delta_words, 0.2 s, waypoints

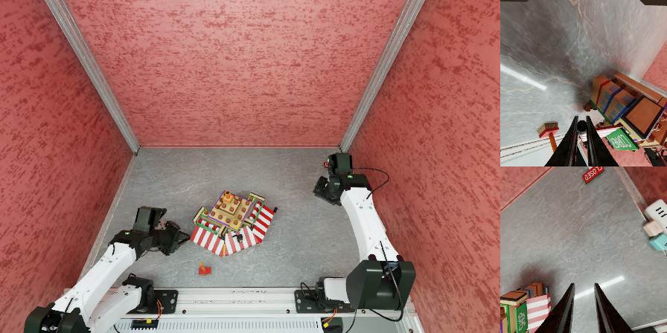R 284 701 445, 5 90 44, 88 17 -45, 27. L -231 817 321, 53 78 34, 37 -57 73, 11. Camera 893, 1 77 63, 100 -1 0

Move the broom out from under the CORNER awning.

R left 17 down 5 away 6 tipaway 4 tipleft 4 open 1 L right 3 down 1 near 2 cw 1 tipright 1 close 11
